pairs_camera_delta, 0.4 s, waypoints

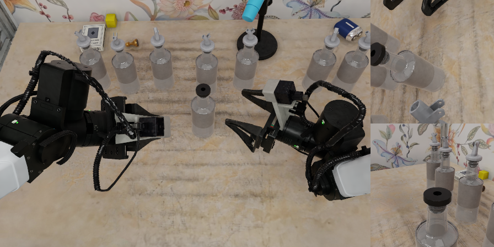R 107 -30 669, -87 -39 29, 48 -76 43, 74. L -58 7 619, 75 -1 66, 3 100 -2, 32. Camera 705, -4 -52 -85

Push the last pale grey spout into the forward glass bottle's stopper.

R: position x=+0 y=+0 z=+0 grip=+1 | L: position x=+55 y=-73 z=-33 rotation rx=-10.9 ry=+36.8 rz=-9.9 grip=-20
